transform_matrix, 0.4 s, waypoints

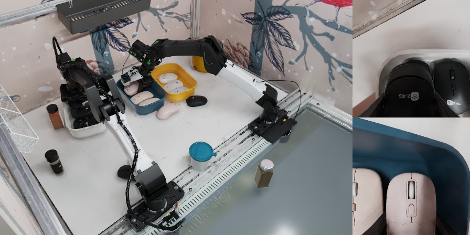R 537 0 38, 35 33 -88, 94 -7 34, 59. L 593 281 70, 42 4 -91, -35 -92 -20, 59. Camera -421 578 859, 55 -48 -68, -66 -75 -1
right matrix: -0.053 0.936 0.347 0.537 0.941 -0.070 0.332 0.000 0.335 0.344 -0.877 0.038; gripper: 0.059
left matrix: 0.837 -0.348 0.423 0.593 -0.399 -0.916 0.035 0.281 0.375 -0.198 -0.906 0.070; gripper: 0.059

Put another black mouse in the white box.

right matrix: -0.065 0.924 0.377 0.544 0.937 -0.073 0.341 0.000 0.343 0.375 -0.861 0.041; gripper: 0.074
left matrix: 0.840 -0.350 0.415 0.589 -0.398 -0.917 0.033 0.280 0.369 -0.193 -0.909 0.065; gripper: 0.074
